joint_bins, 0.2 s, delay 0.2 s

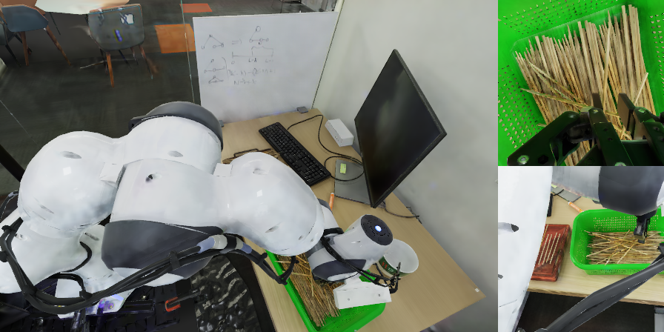R joints -34 41 16 -108 -20 146 -85, 595 -194 98, -1 -1 -100, -98 19 1, 24. Camera 249 -327 875, 25 62 -74, 95 -31 6

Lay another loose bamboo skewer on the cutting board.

129 131 126 128 127 131 128 69
